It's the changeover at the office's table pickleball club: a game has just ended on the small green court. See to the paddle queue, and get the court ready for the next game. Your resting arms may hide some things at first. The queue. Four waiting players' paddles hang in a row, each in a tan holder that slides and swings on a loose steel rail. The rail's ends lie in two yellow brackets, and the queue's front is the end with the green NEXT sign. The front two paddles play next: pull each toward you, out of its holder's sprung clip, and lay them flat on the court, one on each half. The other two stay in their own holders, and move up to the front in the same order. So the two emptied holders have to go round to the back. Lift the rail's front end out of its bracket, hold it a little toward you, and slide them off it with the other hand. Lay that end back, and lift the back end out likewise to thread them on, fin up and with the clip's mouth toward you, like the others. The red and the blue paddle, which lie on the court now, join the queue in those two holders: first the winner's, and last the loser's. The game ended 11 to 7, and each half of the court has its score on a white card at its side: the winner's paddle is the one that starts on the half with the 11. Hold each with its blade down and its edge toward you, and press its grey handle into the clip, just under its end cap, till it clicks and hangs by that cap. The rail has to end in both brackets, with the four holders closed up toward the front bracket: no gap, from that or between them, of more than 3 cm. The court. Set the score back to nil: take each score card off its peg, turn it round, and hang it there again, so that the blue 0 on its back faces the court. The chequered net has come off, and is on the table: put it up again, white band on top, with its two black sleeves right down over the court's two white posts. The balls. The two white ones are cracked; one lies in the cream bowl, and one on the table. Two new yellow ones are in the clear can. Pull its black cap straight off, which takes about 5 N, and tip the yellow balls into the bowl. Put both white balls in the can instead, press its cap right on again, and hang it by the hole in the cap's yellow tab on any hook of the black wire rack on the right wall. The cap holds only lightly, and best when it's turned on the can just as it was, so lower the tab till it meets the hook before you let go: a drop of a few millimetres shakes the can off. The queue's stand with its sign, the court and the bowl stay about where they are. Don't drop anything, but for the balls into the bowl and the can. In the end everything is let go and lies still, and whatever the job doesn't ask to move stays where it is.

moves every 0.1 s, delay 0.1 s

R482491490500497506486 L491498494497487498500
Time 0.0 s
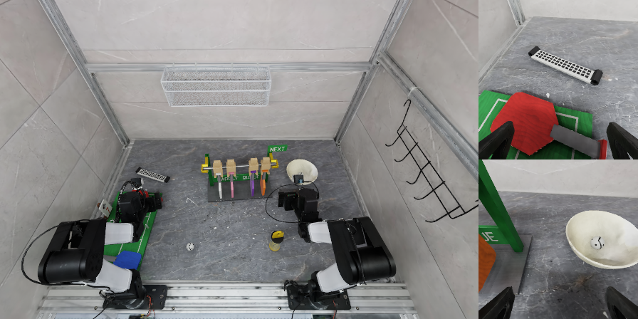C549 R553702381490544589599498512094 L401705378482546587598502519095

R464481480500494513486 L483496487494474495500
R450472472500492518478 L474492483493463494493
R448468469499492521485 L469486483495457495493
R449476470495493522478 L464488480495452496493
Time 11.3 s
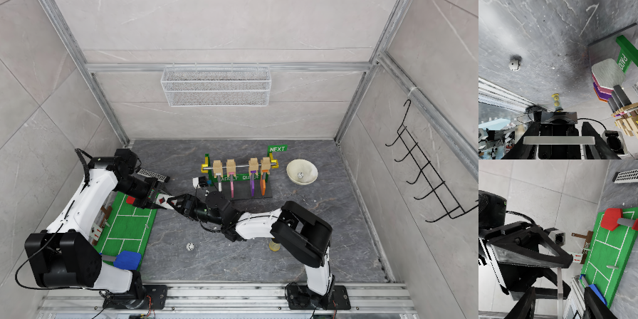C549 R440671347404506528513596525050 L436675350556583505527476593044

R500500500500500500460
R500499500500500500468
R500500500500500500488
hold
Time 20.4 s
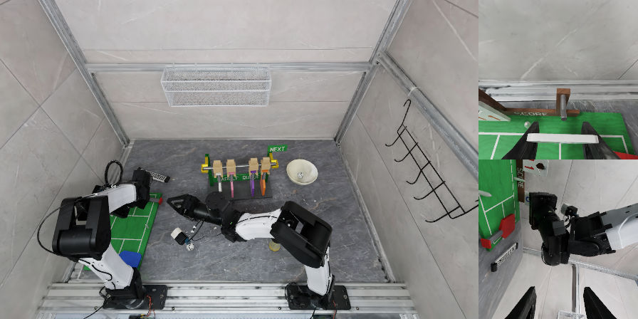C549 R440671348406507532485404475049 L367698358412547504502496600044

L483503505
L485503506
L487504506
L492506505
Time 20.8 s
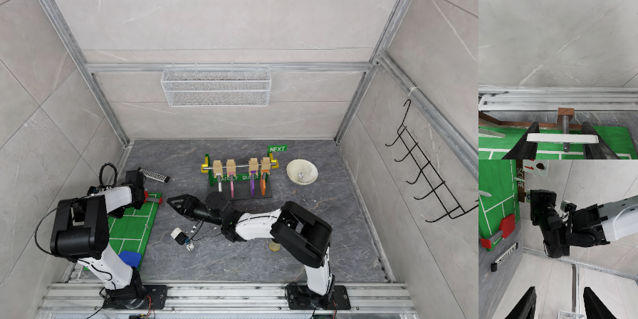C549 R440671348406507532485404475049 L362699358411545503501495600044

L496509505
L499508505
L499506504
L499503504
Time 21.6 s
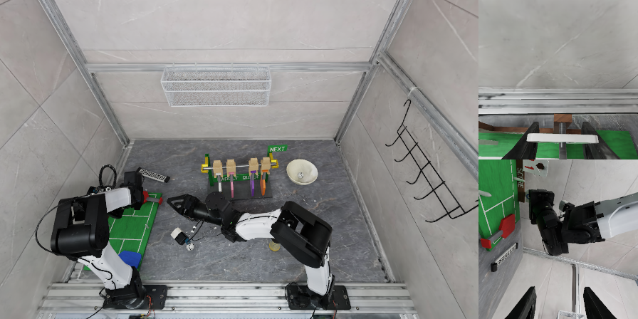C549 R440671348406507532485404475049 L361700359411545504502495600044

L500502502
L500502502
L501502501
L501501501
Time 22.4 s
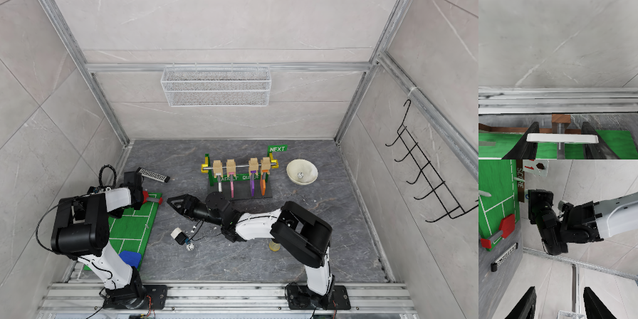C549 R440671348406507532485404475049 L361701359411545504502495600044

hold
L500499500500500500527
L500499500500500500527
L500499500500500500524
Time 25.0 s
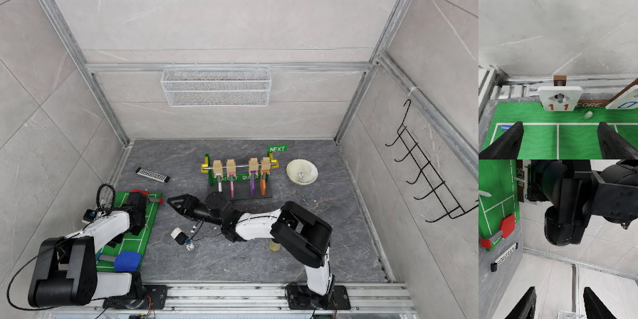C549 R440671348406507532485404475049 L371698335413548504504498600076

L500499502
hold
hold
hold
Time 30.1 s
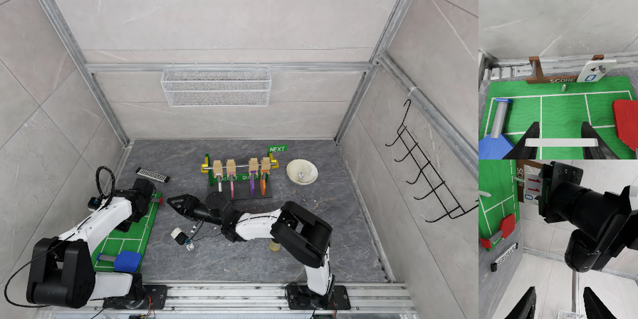C549 R440671348406507532485404475049 L384691343427567511511495599043

L547484502488510452490
L550486503489513450490
L553487504489515449490
L556487505491517448490
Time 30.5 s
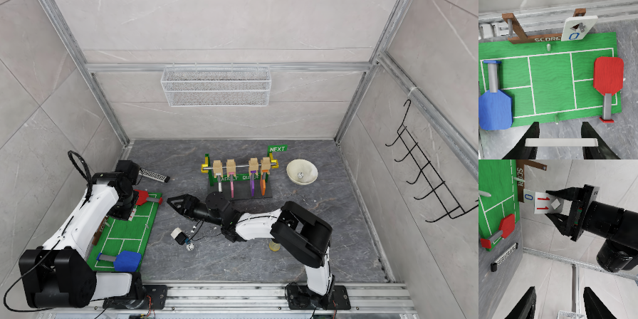C549 R440671348406507532485404475049 L394684347464593512515493599043

L558484507493517448490
L559480508496517447490
L559477509498516447490
L558477505499514452490
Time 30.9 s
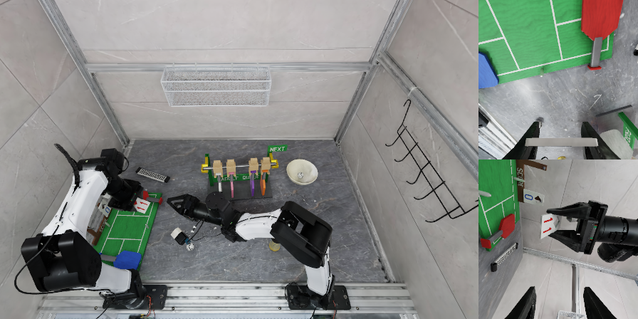C549 R440671348406507532485404475049 L406682351507599510523489597043

L558476502500512457490
L556478496500508469490
L553480492500505478490
L552483488499502486490
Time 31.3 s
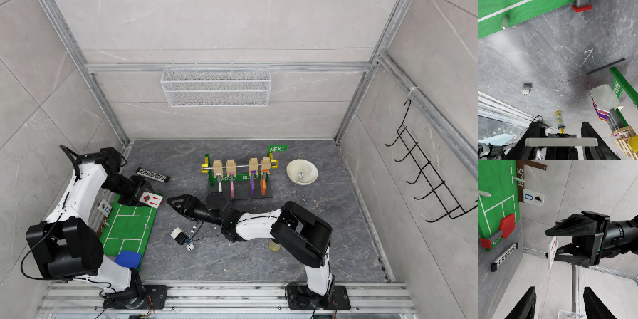C549 R440671348406507532485404475049 L420679354545589507528478594043

L550486484498500490490
L534489488498497493490
L519491494498496494490
L508495498497496495490
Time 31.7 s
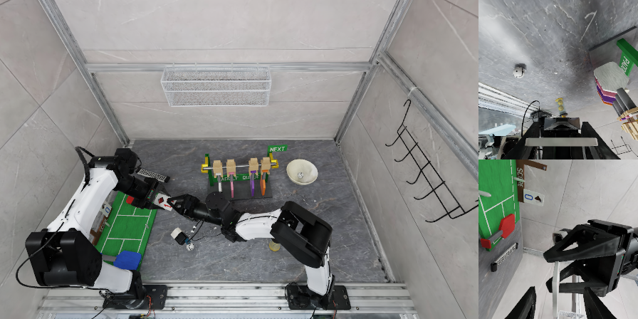C549 R440671348406507532485404475049 L434676351552585505531475592043

L506496498497497496490
L506496496497498496490
L505496496497498496490
L504496496498498496490
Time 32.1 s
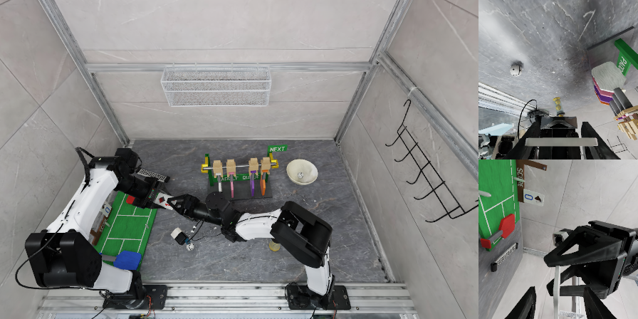C549 R440671348406507532485404475049 L435676351553585506529475592043

L503497496498499497490
L502498496
L501498497
L500499498
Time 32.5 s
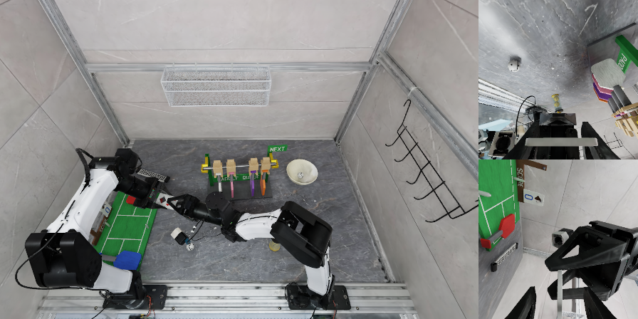C549 R440671348406507532485404475049 L436675351556583506527475593043

hold
hold
hold
hold
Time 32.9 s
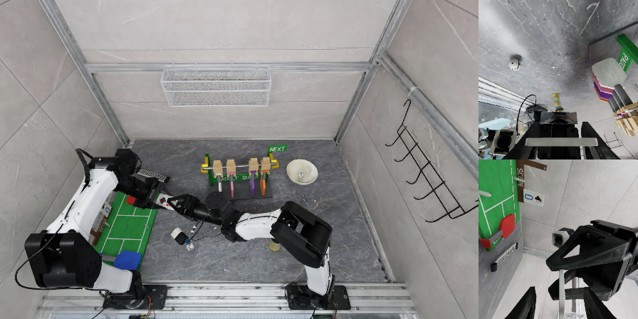C549 R440671348406507532485404475049 L436675350556583505527476593043

hold
R500500500500500500460
R500500500500500500460
R500500500500500500468
R500500500500500500489
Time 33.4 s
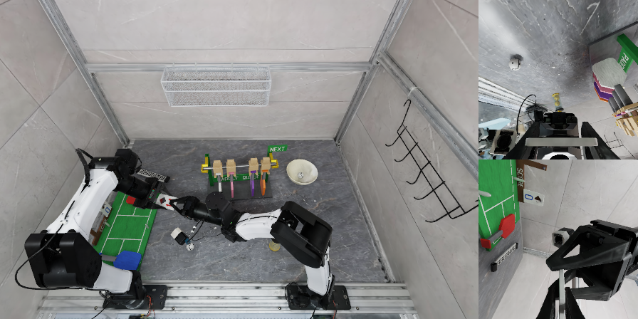C549 R440671348406506532485404475007 L436675350556583505527476593043

hold
hold
hold
L500500500500500501540
L500500500500500501540
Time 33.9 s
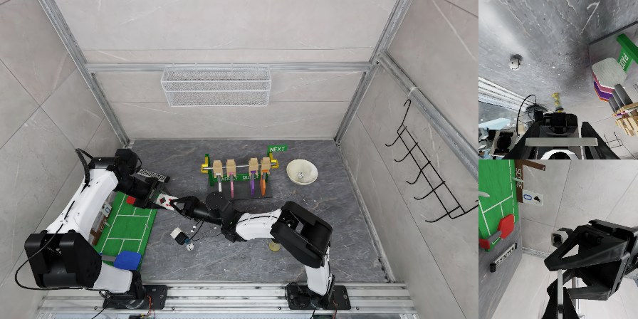C549 R440670348405506532486404475003 L436675350556583505527476593045

L500500500500500501534
hold
hold
hold
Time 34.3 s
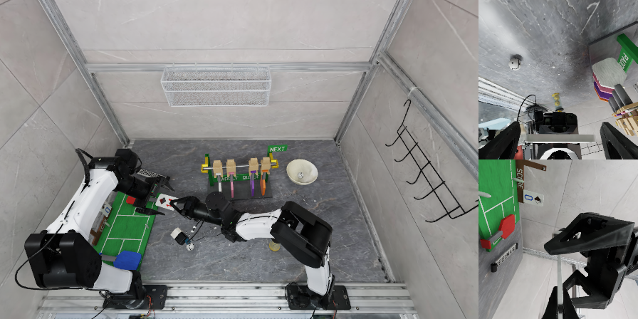C549 R440671348406507532485404476003 L436675350556583505527476593082

hold
R500500500479501507497
R500500500457501514497
R500500500439502519497
R499500500429503523497
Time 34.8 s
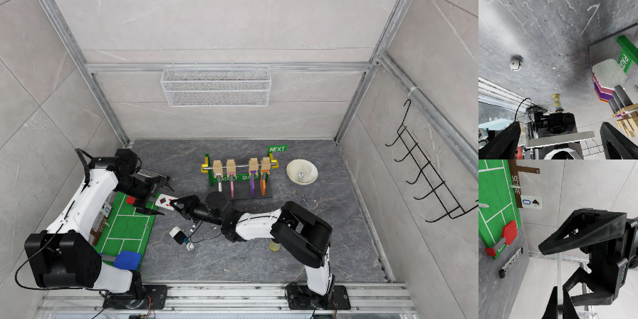C549 R440671348406507532491401495003 L436675350555583505527476593082

R499500499425503524497
R499499500422503525497
R500500500421503525497
R500500500420503526497
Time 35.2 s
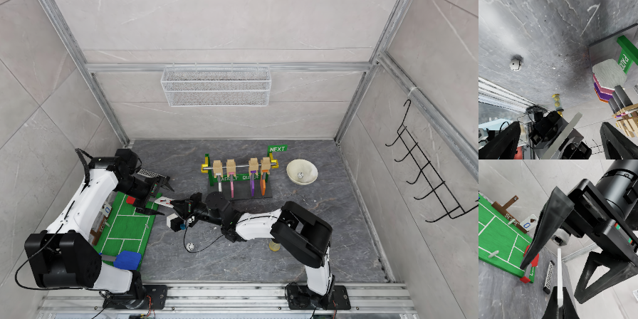C549 R440671347405508531513420559003 L436675350555583505527476593082

R499499500419503526497
R499499500419503526497
R499500500419503526497
R499499500420503526497
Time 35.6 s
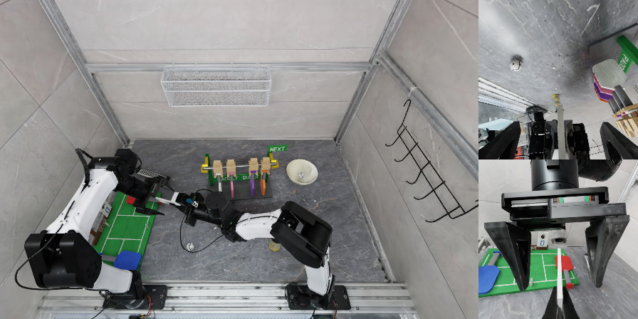C549 R440671347405508529528486595004 L436675350555583505527476593082

R499499500420503526497
R499499499420503526497
R499499499420503526497
R499499500420503526497
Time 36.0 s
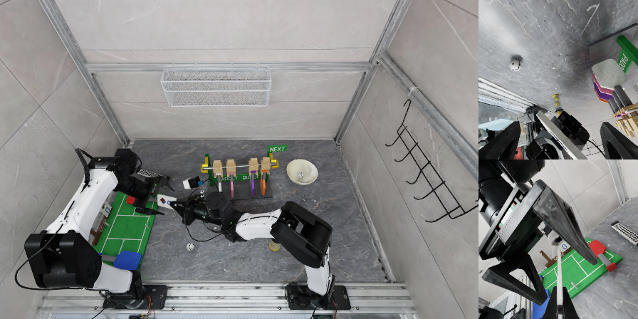C549 R440671347404507528527561575003 L436675350555583505527476593082

R500499500442502519497
R500499500464501512497
R499499500482500506497
R499499500491500503497
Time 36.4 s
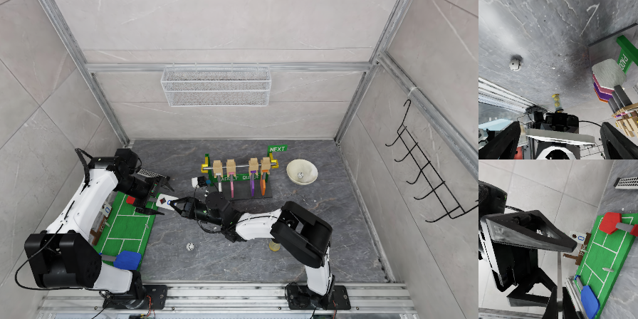C549 R440671347404506528515594531003 L436675350555583505527476593082

R499499499495500502497
R499499499497500502497
hold
hold
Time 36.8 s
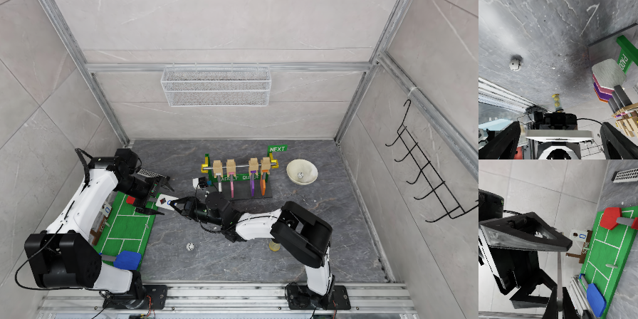C549 R440671347404506528514596525003 L436675350555583505527476593082

hold
hold
L500500500500500500460
L500500500500500500460
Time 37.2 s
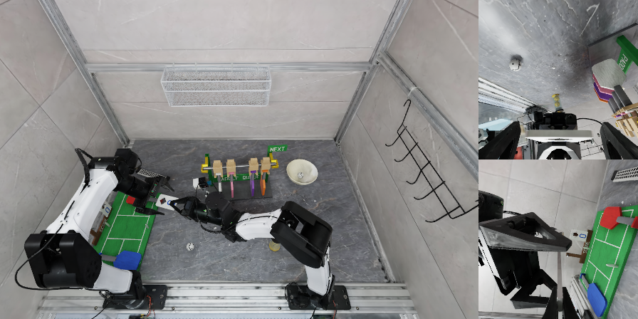C549 R440671347404506528513596524004 L436675350555583505527476593073

L500500500500500500460
L500500501500500499460
L500500501500500499460
L500500501500500500460
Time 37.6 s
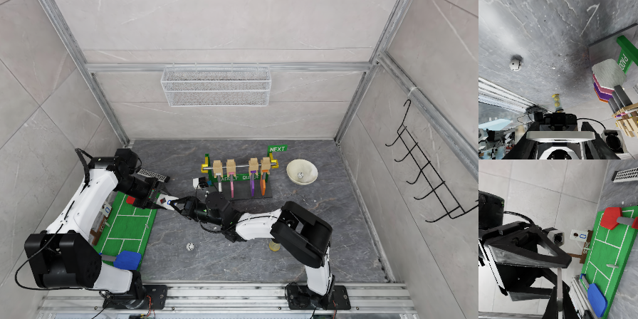C549 R440671347404506528513596524003 L436675350555583505527476593043

L500500500500500500460
R500499500501500500540
R500499500501500500540
R500501501501500499534
R500503500500500499509
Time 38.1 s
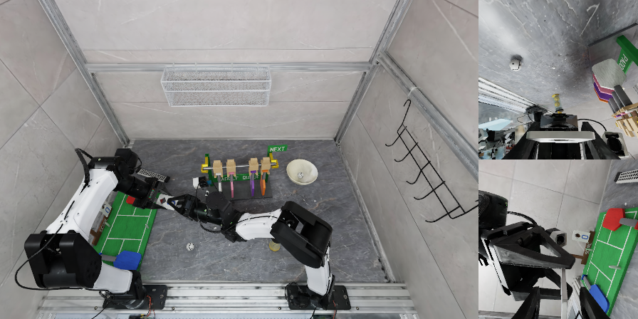C549 R440670347404504529512596525043 L436675350555583505527476593043

R500503500500500498505
R500503500
R500504500
R500503500
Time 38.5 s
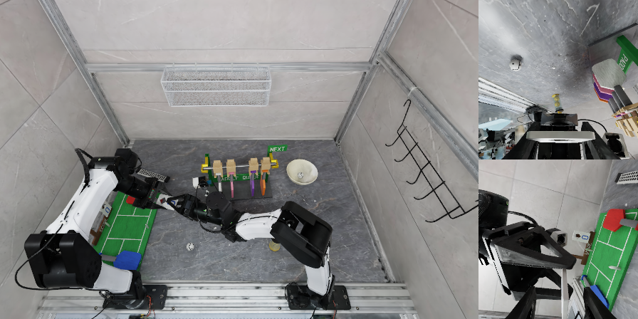C549 R440670347404504529512596526049 L436675350555583505527476593043

R521503494 L487501505
R543502489 L474502509
R562501492506503495500 L463505508500499506490
R567489502513506495500 L460511503498499511490
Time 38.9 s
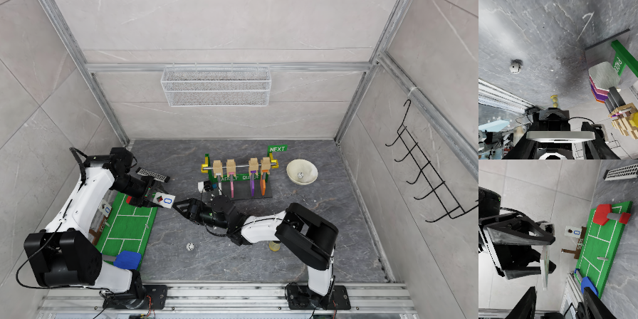C549 R445674345404509528516596524049 L433674351555583507526475593043

R566487511520508492500 L461516493497498523490
R565497513522508488500 L458520487496496534490
R565508514522508483500 L455523483496493542490
R565513513521508481500 L452524479497490546490
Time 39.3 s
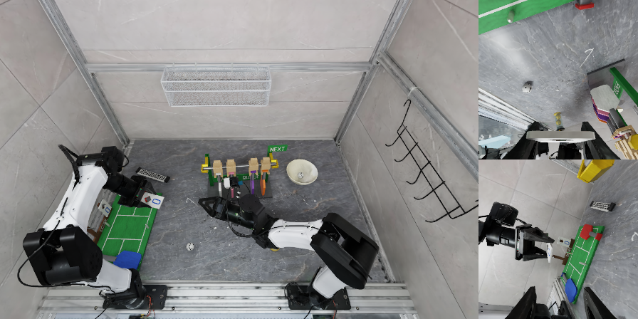C549 R470670348409510540526588539049 L420677352536593509527481594043

R565513512521507479505 L449526479497488548490
R565513512520506478505 L445526483499486550490
R565515511519506477500 L443524486501485551490
R564518510518505475500 L442521487503485552490
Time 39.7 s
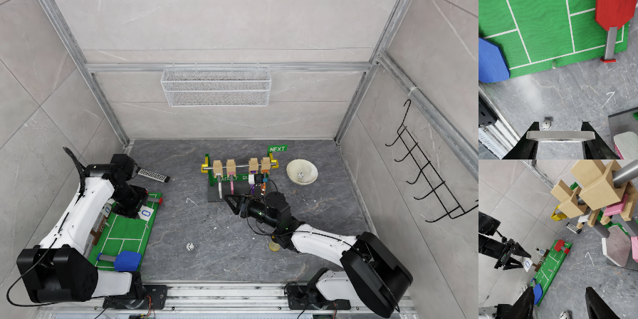C549 R490671354416514552544574551053 L411682345500600507526493596043

R563521508516504474500 L441517488506485552490
R562521508515503473500 L441514488508486553490
R562522507514502473500 L442511489509487553490
R561523506512501473500 L443508490510488554490
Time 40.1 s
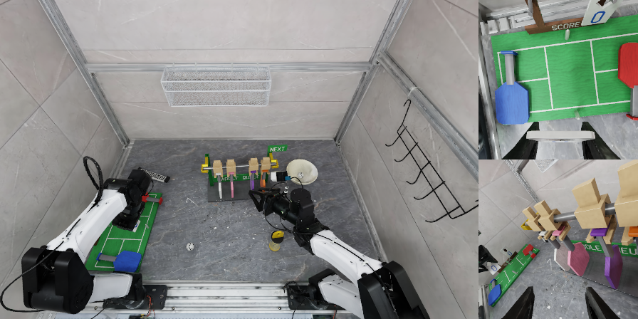C549 R512672360427520565565550558053 L397690339456589504516503599043

R560523505511500472505 L443506493510491548490
R558522504510499472505 L443507496509494542490
R557518504510498473500 L443507501508497530490
R556513506511497473500 L443508506506498522490
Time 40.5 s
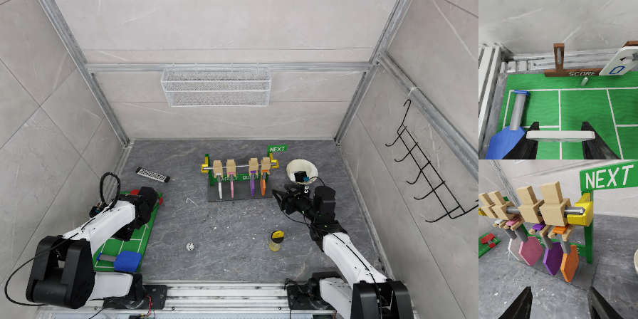C549 R536677366440529574580522556057 L383696334423564503506502600043

R534506504508495481500 L460502509504501515490
R511503500504493489500 L477495511502504512490
R495502496501492496500 L490491509501504510490
R494501496499494499500 L493493502499502509490
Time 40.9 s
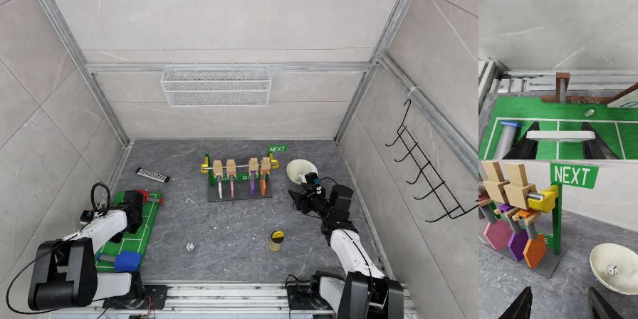C549 R552680368449535579584497555057 L371700334417555503502497600043

R495500498498496501500 L493495497497501508490
R496500498497497502500 L493496495497500508490
R497500499498498502500 L495496495497500507490
R498501499 L496496496498500505490
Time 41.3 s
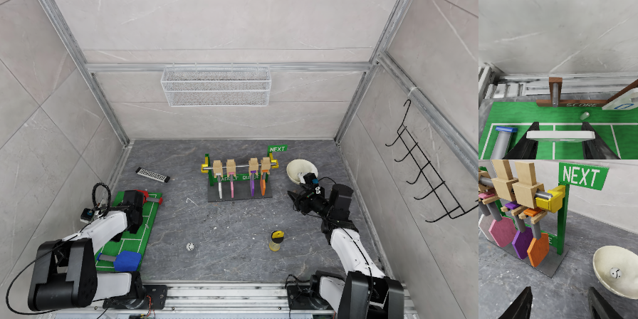C549 R551680368446535577581495559057 L370699336414551505504497600043

R499501499 L497497498499499503490
L499499498
hold
hold
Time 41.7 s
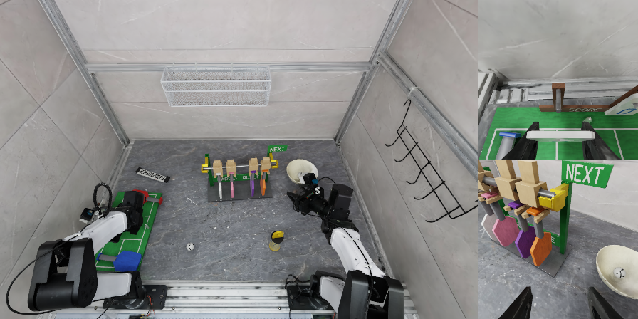C549 R550680367445536575580497560057 L369697335412548505504498600043

hold
hold
hold
L494503500501500501490
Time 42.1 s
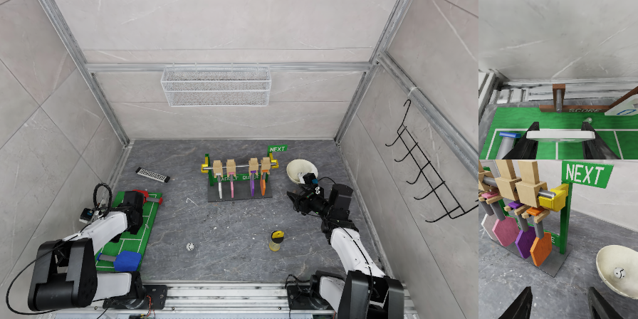C549 R550680367445536575580497560057 L369697335412548504504498600043

L487505502504501501490
L482505503504501501490
L480501506504502501490
L482499513504503501490
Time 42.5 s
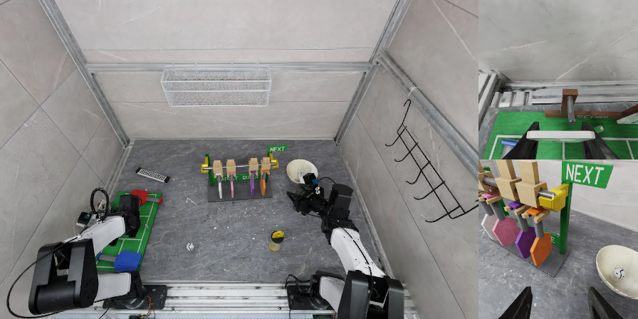C549 R550680367445536575580497560057 L365700333412547502502498600043

L485501513504504500490
L490504512503504499490
L495508511503504498490
L498507510503503498490
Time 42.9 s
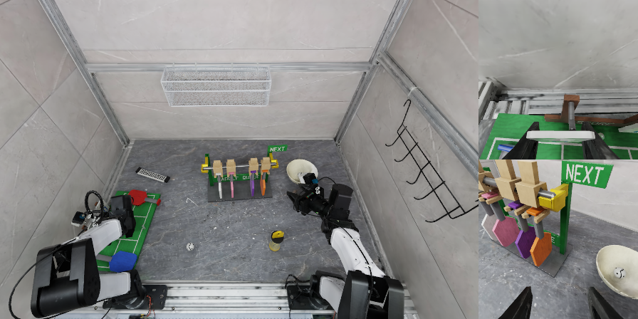C549 R550680367445536575580497560057 L361700334411545503502497600043

L499505509503503498490
L499503508503502498490
L499502507503502498490
L499502507503502498490
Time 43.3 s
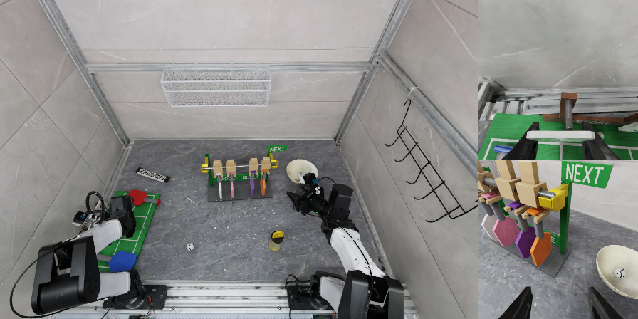C549 R550680367445536575580497560057 L361701334411545504503498600043

L499502507503502498490
L499502506503502498490
L500502505
L500501503
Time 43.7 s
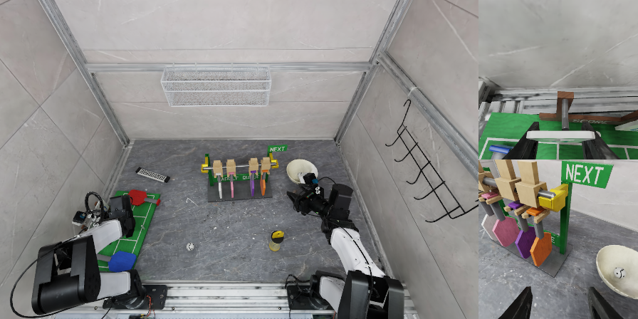C549 R550680367445536575580497560057 L361701335411546506505496600043

hold
hold
hold
hold
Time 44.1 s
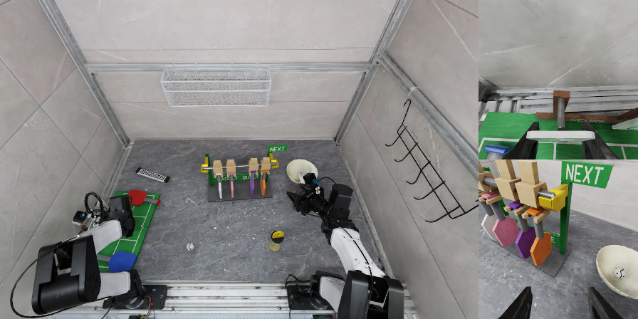C549 R550680367445536575580497560057 L361701336412547507506495600043

L504498499
L508496499
L508491498
L507485498
L504484500
L502486502
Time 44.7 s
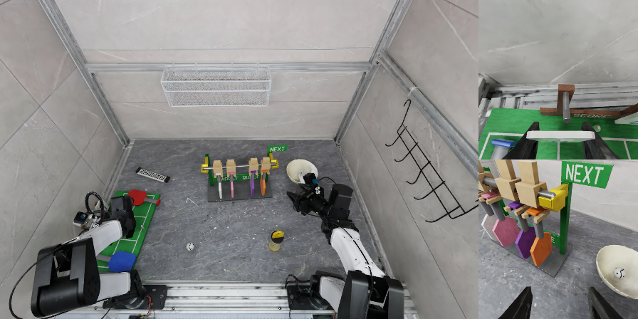C549 R550680367445536575580497560057 L362701335412548507505495600043

L502490502
L501491501
L501490502
L501490503
